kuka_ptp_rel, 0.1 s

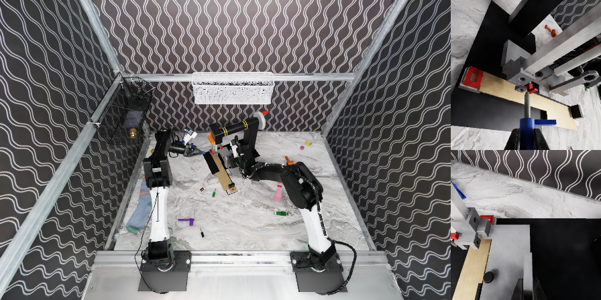R joints 36 129 82 17 9 5, 506 25 78, 79 37 -49, 43 -91 0, 7. L joints 7 158 142 -82 68 52, 516 207 85, 6 -92 -38, -67 -32 66, 13. Camera -125 62 900, 63 0 -78, 0 -100 0

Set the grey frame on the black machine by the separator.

R: PTP_REL {A1 -0.04, A2 -0.10, A3 0.06, A4 -0.12, A5 -0.03, A6 -0.02}
R: GRIP(0.0)
L: GRIP(0.0)
